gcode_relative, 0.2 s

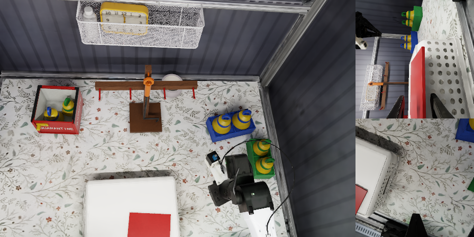R 222 -255 219, 30 15 -94, 41 -91 -1, 0. L 39 -37 91, 75 -66 -10, -13 0 -99, 37. Camera 2 -2 1205, 42 -13 -90, -6 -99 12

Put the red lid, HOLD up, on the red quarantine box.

T2 G91 G1 X-0.3 Y0.4 Z-0.4 A0.0 B0.0 C0.0 S37.7
